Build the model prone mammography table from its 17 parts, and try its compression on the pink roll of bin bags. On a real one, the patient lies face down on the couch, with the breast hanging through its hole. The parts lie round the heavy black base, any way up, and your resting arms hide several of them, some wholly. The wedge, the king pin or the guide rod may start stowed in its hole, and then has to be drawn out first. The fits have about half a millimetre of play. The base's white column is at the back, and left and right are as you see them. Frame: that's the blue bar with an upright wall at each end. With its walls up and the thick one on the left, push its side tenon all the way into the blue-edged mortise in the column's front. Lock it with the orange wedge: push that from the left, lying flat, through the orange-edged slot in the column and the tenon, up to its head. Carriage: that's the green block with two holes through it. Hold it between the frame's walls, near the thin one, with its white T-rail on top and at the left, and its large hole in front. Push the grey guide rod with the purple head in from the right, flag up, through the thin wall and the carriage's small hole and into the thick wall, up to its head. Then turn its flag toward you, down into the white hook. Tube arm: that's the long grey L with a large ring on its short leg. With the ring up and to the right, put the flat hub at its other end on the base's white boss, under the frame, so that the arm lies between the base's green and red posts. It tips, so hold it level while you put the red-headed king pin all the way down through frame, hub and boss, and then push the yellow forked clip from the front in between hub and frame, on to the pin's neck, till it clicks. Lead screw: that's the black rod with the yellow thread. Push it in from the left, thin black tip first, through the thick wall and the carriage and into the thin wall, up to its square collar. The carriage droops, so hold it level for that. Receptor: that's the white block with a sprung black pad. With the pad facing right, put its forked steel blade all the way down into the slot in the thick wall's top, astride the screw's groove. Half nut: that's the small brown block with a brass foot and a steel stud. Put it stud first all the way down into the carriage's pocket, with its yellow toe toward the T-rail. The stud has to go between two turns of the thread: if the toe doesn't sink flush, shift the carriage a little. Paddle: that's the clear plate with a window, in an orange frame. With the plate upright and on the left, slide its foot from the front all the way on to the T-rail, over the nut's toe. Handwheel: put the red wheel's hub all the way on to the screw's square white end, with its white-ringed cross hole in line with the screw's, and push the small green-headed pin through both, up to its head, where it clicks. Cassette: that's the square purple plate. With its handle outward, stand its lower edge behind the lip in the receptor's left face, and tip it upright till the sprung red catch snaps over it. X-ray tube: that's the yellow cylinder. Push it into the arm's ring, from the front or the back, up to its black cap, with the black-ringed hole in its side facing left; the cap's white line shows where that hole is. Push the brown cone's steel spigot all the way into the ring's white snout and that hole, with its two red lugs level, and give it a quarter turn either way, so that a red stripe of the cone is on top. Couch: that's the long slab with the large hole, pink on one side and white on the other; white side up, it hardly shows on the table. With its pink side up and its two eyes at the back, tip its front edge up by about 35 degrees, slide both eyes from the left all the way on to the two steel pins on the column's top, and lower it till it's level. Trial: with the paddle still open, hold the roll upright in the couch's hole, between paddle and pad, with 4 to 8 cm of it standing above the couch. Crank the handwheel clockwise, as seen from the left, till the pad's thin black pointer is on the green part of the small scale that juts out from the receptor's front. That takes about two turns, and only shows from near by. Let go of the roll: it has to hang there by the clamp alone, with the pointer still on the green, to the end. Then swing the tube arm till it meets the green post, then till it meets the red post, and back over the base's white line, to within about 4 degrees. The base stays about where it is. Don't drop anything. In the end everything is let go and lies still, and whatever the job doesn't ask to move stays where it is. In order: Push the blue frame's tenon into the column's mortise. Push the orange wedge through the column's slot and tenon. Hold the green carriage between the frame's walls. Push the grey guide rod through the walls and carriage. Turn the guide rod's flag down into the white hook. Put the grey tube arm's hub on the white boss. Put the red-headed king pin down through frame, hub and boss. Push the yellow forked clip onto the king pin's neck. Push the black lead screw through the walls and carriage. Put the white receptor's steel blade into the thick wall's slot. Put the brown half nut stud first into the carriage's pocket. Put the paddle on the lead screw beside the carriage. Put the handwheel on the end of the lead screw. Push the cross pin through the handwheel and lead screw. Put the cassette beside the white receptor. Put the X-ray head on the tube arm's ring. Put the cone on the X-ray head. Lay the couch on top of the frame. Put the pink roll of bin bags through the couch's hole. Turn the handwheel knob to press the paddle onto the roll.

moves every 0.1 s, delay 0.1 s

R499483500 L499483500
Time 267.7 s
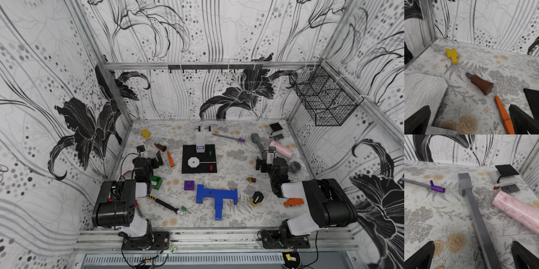C549 R588699384507540591600491497095 L427693386490532594598488514095

R498465501 L498466501
R494445501496499501500 L505447501497502500500
R491435502492498501500 L512436502493504500500
R486450493482496501500 L520453496483506500500
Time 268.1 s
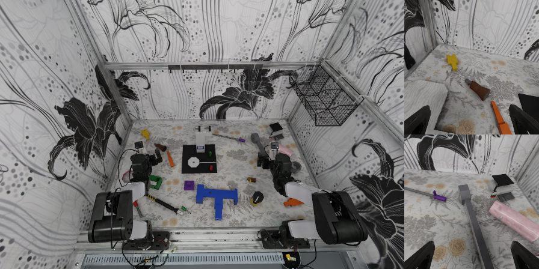C549 R588689385507539592600491497095 L427685387490531594598488514095

R481472482472495502500 L526477489474508500500
R480490470466494502500 L528499479468508501500
R480494462464494502500 L526505471466508501500
R483492454466495502500 L524501465468508502500
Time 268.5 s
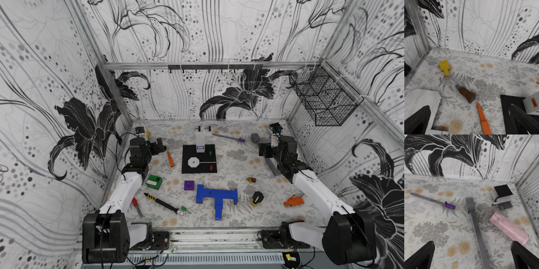C549 R583667385502552586600492502095 L435666388497545589599489509095

R485488450468495502500 L521493462472508503500
R489495456474497501500 L515495466478507503500
R492496454475497501500 L512496463480506503500
R493495452476498500500 L511494461480506503500
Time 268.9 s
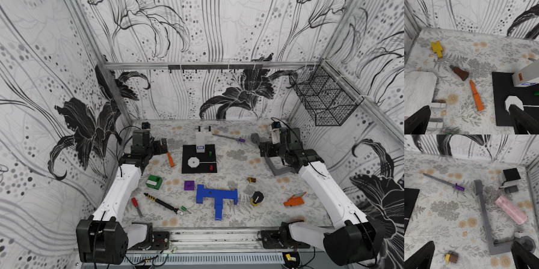C549 R580660377498568573600495508095 L441663381502563578600492504095

R493489454478498501500 L512488462482507503500
R494485452479498501500 L512483459483507503500
R496487450479498500500 L510486455482507504500
R497489449479498500500 L509488454482507504500
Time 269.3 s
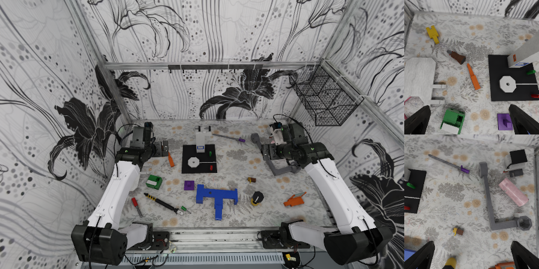C549 R578655366496580560599497511095 L445659372504574567600494500095

R498491453481498500500 L506487452482507504500
R499494458483499500500 L503489453483506504500
R500496464485499499500 L502491456484505504500
R499497470488499499500 L502494460485505504500
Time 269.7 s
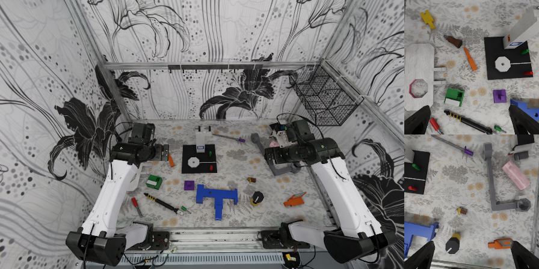C549 R577649354495588547599498513095 L448653360506584554600497494095

R499499479491500500500 L500497471489504503500
R499500485494500500500 L499497476491503503500
R498500491496500500500 L499498479492503502500
R498499494497500501500 L499495481494503502500
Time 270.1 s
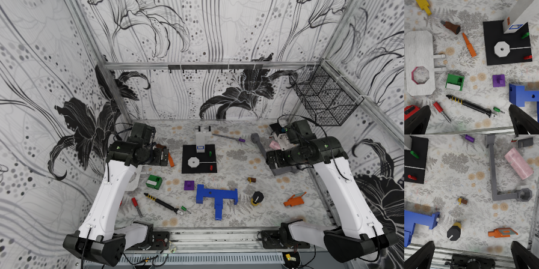C549 R578649349496592540599498514095 L449652352505589545600498491095

R498498495 L499494483495503502500
R498498496 L500494484495503502500
R498499497 L500494485495503502500
R498500498 L500495485495502502500
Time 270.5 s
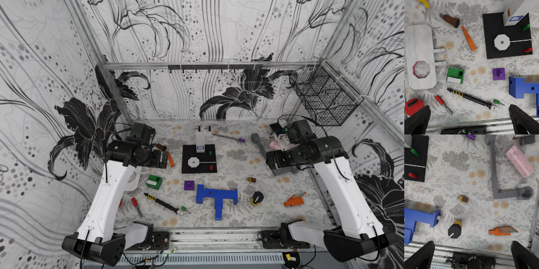C549 R577649348495592539599499514095 L448651349505591542599499490095

R499500499 L499496486496502501500
L499497489497502501500
L499497492
L500496494
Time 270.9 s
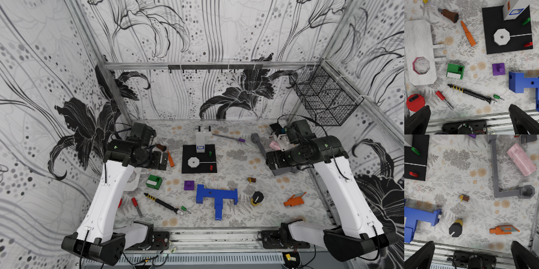C549 R577649347495592538599500514095 L449650346505592538599500489095

L500495495
L499495495
L500496495
L500497496
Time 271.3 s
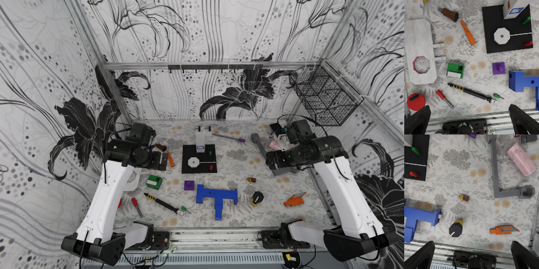C549 R577649347495592538599500514095 L448650346505592538599500489095

L500498497
L500498498
hold
hold
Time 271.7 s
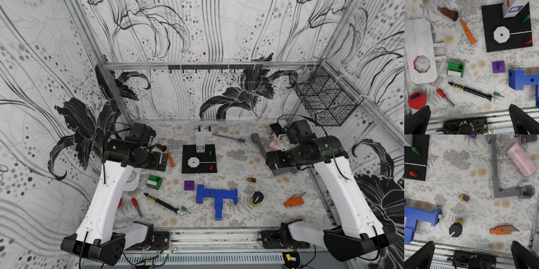C549 R577649347495592538599500514095 L448649345505593538599500488095

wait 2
L510507505500508499500
L520515509499516499500
L529522512499522498500
L533527514498525497500
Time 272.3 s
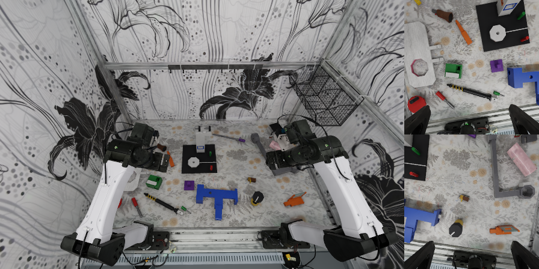C549 R577649347495592538599500514095 L450650345507592537598500482095

L534529515499526497500
L535528514500527496500
L536528512501527495500
L536527510502527495500
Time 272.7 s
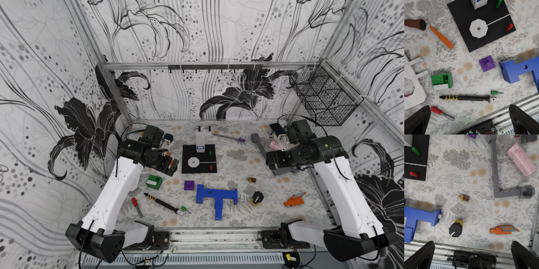C549 R577649347495592538599500514095 L461659348518593531589497455095

L537527508502528495487
L537527506503528494487
L536527504503528494481
L536527502503527493488
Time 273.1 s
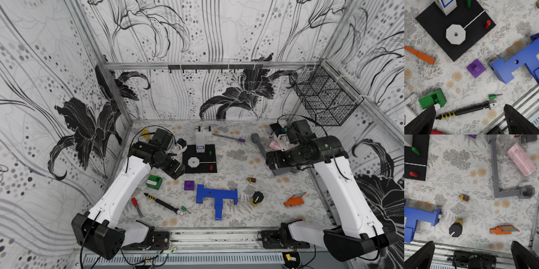C549 R577649347495592538599500514095 L470666348529592526574495432079

L536527499503528493482
L535527497503528493488
L534527494503528492493
L533527493504527492500
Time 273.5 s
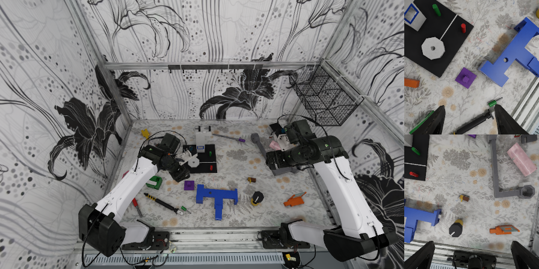C549 R577649347495592538599500514095 L480674347539590518552494415059

L533527490504527491500
L533527489504527491500
L533527487504527490500
L532527485504527490500
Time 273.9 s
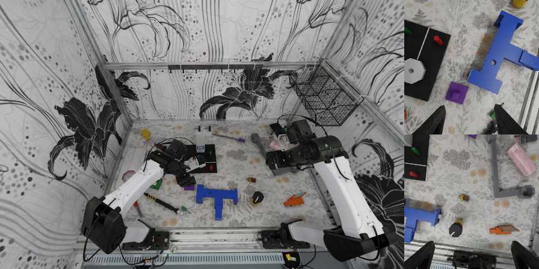C549 R577649347495592538599500514095 L488682344548587510528495404058

L531528483504526490500
L528526484504523490500
L525523486503520491500
L521520490502514492500
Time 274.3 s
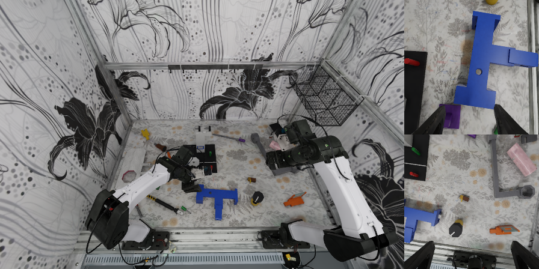C549 R577649347495592538599500514095 L496690339555584500503498400058

L518517493501509494500
L515516494500505495500
L512515496499503496500
L510514496498502497500
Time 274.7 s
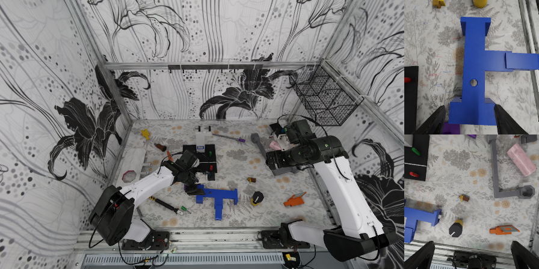C549 R577649347495592538599500514095 L501694337558581498494502400058

L508514496497501497500
L508514495496501498500
L507514494496501498500
L506513494496501498500
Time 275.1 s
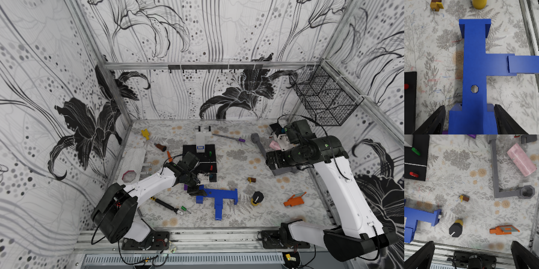C549 R577649347495592538599500514095 L503696337559581498492504400058

L503511494496500498500
L502509494496500499500
L501508494495500499500
L501508494495500499500
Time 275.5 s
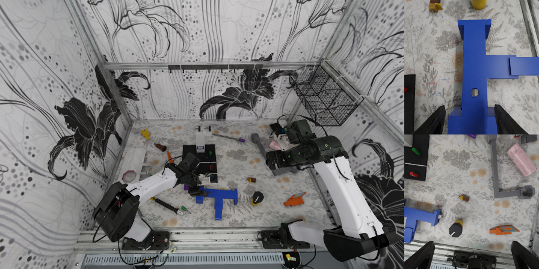C549 R577649347495592538599500514095 L504697337560580498491504401058

L500508494495499499500
L500508495495499499500
L500507495496499499500
L501504497
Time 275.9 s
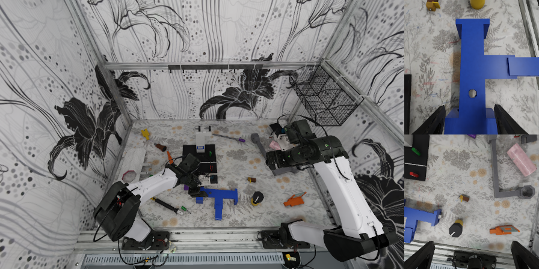C549 R577649347495592538599500514095 L504699336560580496491502400058

L501501498
hold
hold
hold
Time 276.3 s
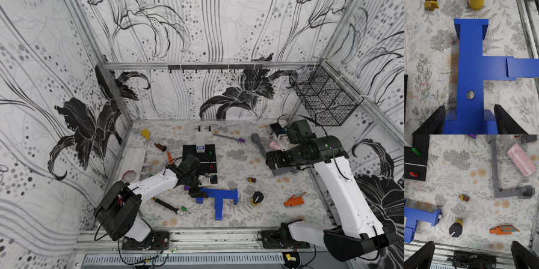C549 R577649347495592538599500514095 L505699336561579495492500400058

hold
L505508499
L509513499
L511515500
L510513502
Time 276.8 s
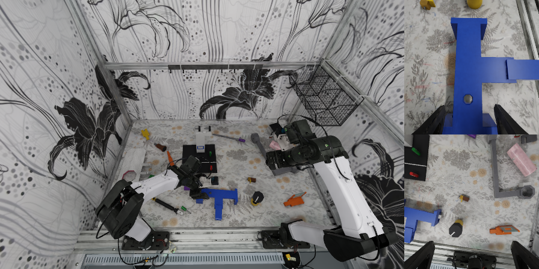C549 R577649347495592538599500514095 L506701335561579494491500400058

L509509505
L508508505503499500500
L507508505503499501500
L506508505503499501500
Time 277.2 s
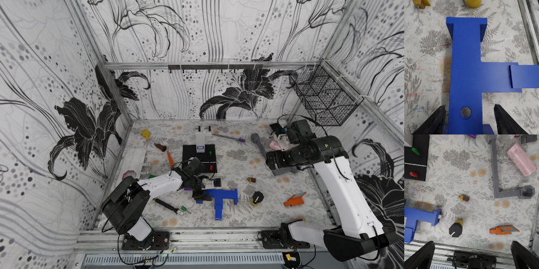C549 R577649347495592538599500514095 L509705334561579493490498400058

L505508505503498502500
L504509505503498502500
L503508505503498502500
L501506505502498502500
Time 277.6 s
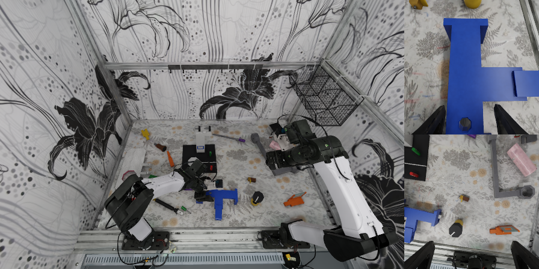C549 R577649347495592538599500514095 L511707334561579493490499401058

L500504506502498502500
L499502505503499502460
L499502505503499502460
L499502504502499502460
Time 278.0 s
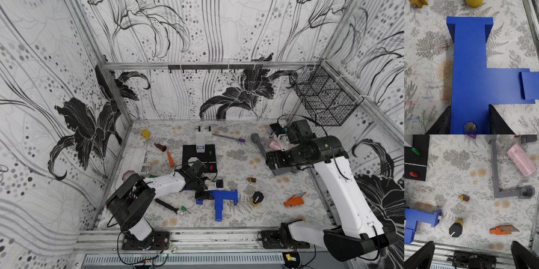C549 R577649347495592538599500514095 L512708334561579493491499400040

L499502504502499502460
L499502504502499502460
L499502504
L499501504
L499501503
L499501503
L499501503
L499501503
L499501503
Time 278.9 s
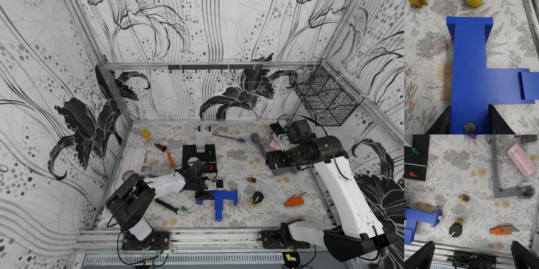C549 R577649347495592538599500514095 L512708334561579493490499400040

L499501503
L498501503
L498501502
L498501501
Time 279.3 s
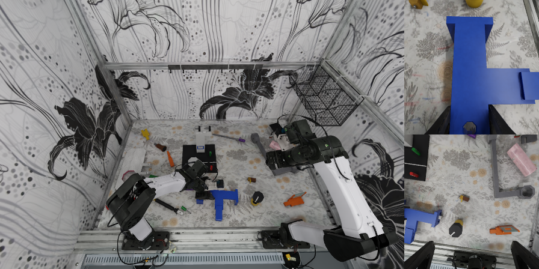C549 R577649347495592538599500514095 L512708334561579494490499400040

hold
L498501501
L498501501
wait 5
R493503502497506504500 L500490501
R486506504494511509500 L501480500
R481509505492515512500 L502465500503501501490
R478510505490517514500 L504453498505503501490
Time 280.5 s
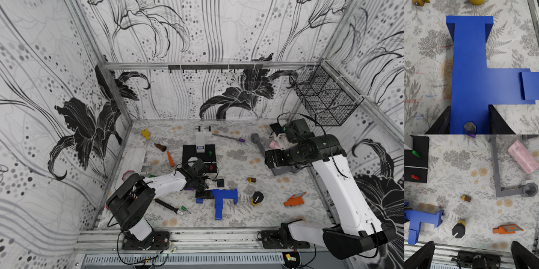C549 R576650348493593536600504508095 L512707335558581495492500400040

R482507503493514512500 L507452495505504498490
R481506503492516512500 L512456494509507498490
R478506502491517512500 L515463492513510499490
R475508502488519513500 L517468494517511501490
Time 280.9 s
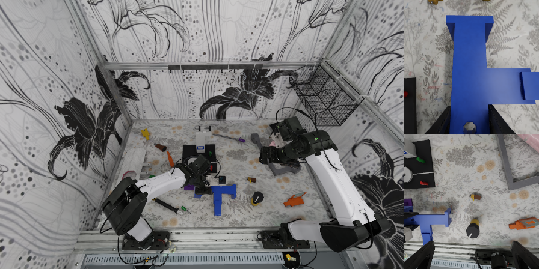C549 R571652350488595530599515492095 L510700338549587504492509401040

R475510502487521513500 L519468498520511501490
R475510501486522513500 L520467502522510500490
R475509500486522512500 L522466504523510499490
R475509500486522512487 L522465505523509498490
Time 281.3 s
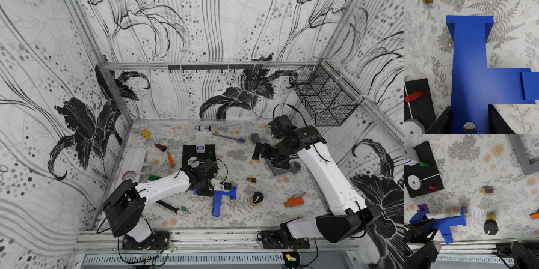C549 R565655351482596523594524474095 L511698338538591516483524404040

R475509499485522511487 L523464506524509498490
R476509498484522510473 L523464508525508498490
R475509498484522509480 L523464510526507498490
R476509497483522508471 L524464511526507497490
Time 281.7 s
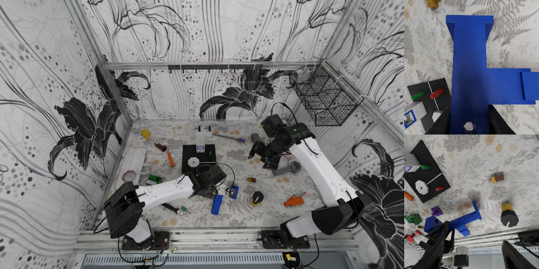C549 R558658352476596514583528452073 L513695339531589533472542414040

R476510496483522508481 L525464511526506497490
R476510496482523507476 L527464510526506496490
R476511495481522506485 L529465509526506496490
R475512495481522505492 L528468508526506496490
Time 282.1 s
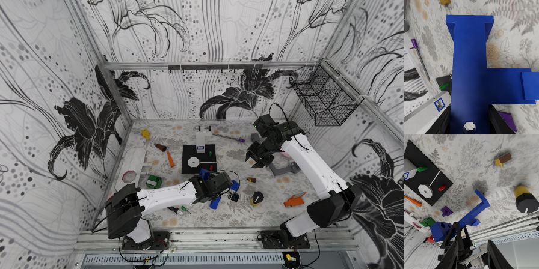C549 R550662352470595504567525430034 L516690342525579556461561431040

R475512495481522504500 L526472509526505496490
R474515493480522503500 L523477507526503497490
R474517493480522503500 L519481506525502498490
R481514493485516502500 L516484504518502496490
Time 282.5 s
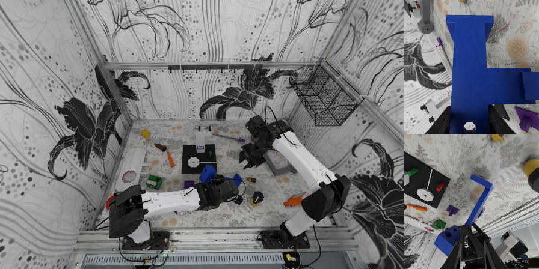C549 R543665351465594495550514415030 L520685344523563574454574451040

R486516492489511501500 L514484503514502494490
R491519491491507499500 L514483501512502493490
R492522490492504499500 L513485500510502493490
R493519491494503499500 L513488498508502493490
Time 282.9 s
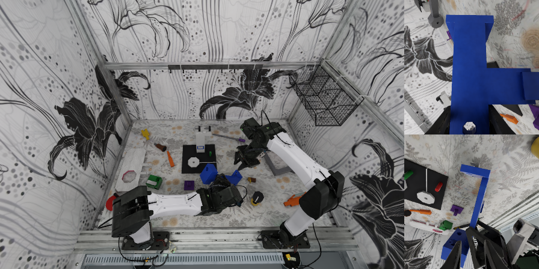C549 R538669351462592492540509409030 L520683345520551584451579463040

R494517492495502499500 L513489497507502493490
R494514492496501499500 L513490497506502493490
R495513492496501499500 L512491498505502493490
R497511491496501499500 L510490496509501494490
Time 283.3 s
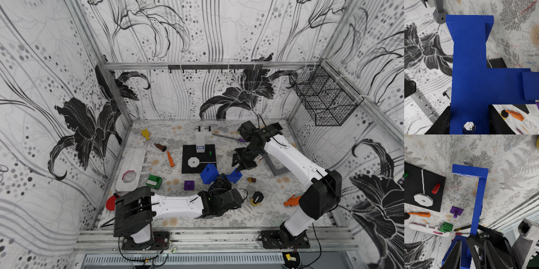C549 R536673351462592492538508408030 L520683345518544588450581469040

R499508492496501498500 L507489494514500496490
R500506492496500498500 L507489493513500496490
R501505491496500498500 L508488496508501494490
R501505491496500498500 L509487499504501491490
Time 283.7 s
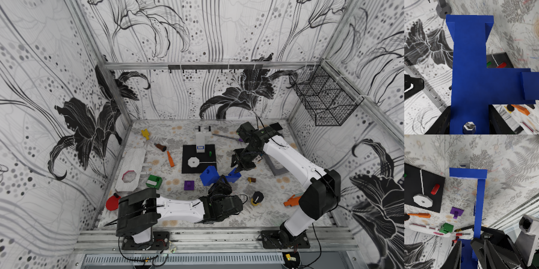C549 R536674351461592492537508407030 L520683344515536592446581478040

R501505491496499498500 L510488499502502491490
R501504492496499498500 L509491498500502491490
R502503494497500499500 L509493498499503492490
R502503495497500499500 L508494498499503493490
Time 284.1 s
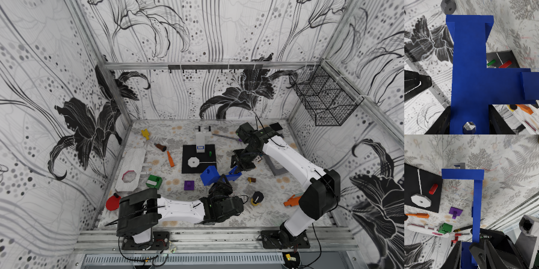C549 R535674350462592491537506407030 L520681344515531594448583481040

R502503496 L507495498499503494490
R501501498 L506496497498503495490
L505497498498502497490
L503497498498502498490
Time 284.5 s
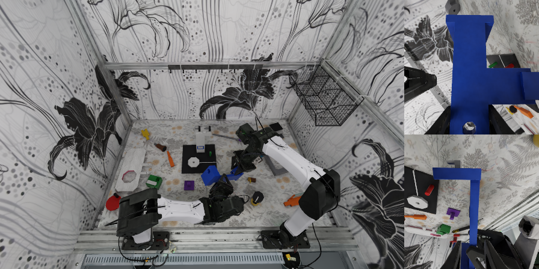C549 R536675349462592489537504407030 L522680344517530594451585481040

L502497499
L501496499
L500497500
hold
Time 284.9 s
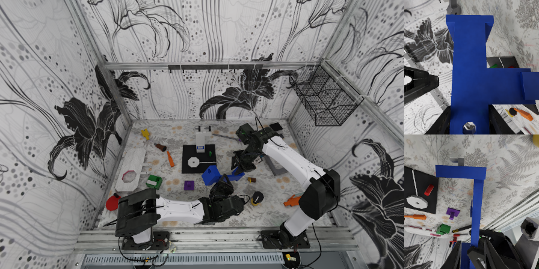C549 R536675349462592489537504407030 L522680344519531593452586481040

hold
hold
R497509498498501499500
R495515496497501499500
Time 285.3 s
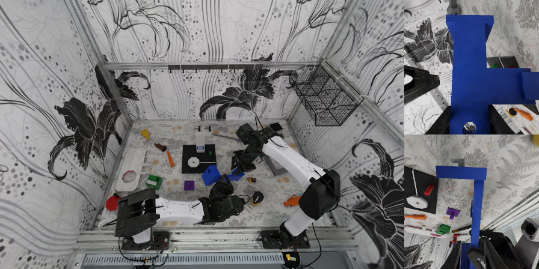C549 R536675349462592489537504407030 L522680344519531593452585481040

R493517496497501499500
R491515498
R491511501
R492510502
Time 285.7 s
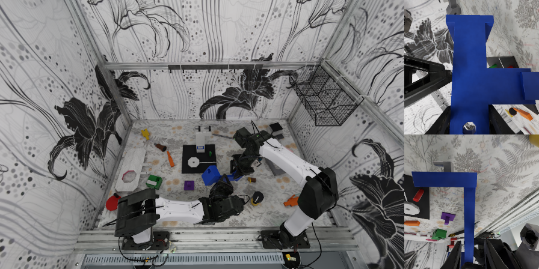C549 R535680346465592484537499407030 L522680344519532593451585481040

R492508503
R492507503
R492506503
R493507503
